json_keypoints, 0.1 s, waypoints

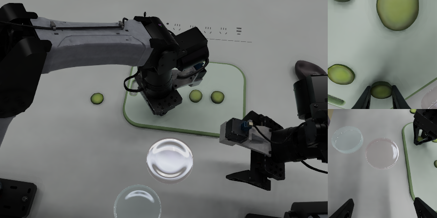R 130 -180 97, 0 69 -72, 100 0 1, 89. L 253 -11 21, 0 1 -100, -80 -60 -1, 32. Camera -98 -79 723, 44 7 -89, 14 -99 -1
{"right": {"points": [129.8, -262.4, 184.0, 75.6, -179.6, 96.9, 184.9, -179.5, 97.6]}, "left": {"points": [252.5, -11.6, 140.8, 232.1, -26.5, 20.6, 273.5, 4.9, 21.0]}}

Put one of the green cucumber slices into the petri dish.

{"right": {"points": [130.5, -262.1, 184.4, 74.8, -180.3, 97.3, 184.0, -178.8, 97.4]}, "left": {"points": [248.2, -5.0, 159.5, 227.4, -20.7, 39.6, 268.1, 10.0, 39.4]}}
